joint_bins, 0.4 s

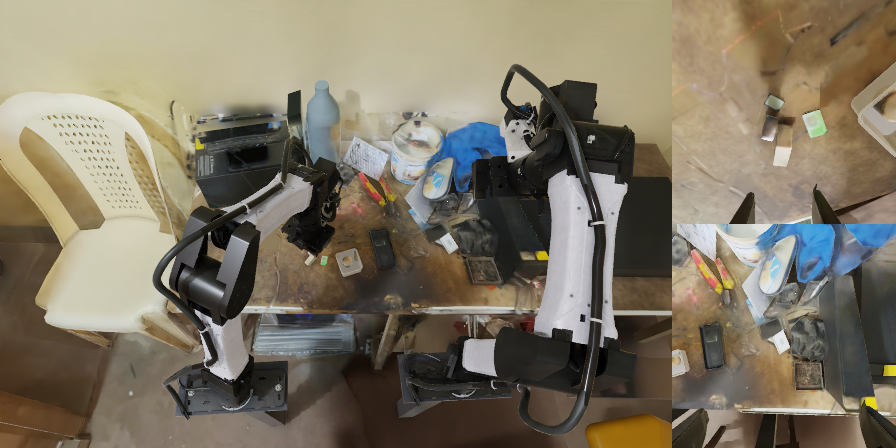R joints -14 77 99 -85 -5 -11, 269 -282 308, 47 -2 -88, -3 -100 1, 92. L joints -29 106 78 -64 1 5, 288 70 66, -2 1 -100, -56 -83 0, 32. Camera -127 27 845, 53 -2 -85, -5 -100 0

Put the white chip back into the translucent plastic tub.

128 128 128 128 128 128 255 129 130 120 138 129 136 90
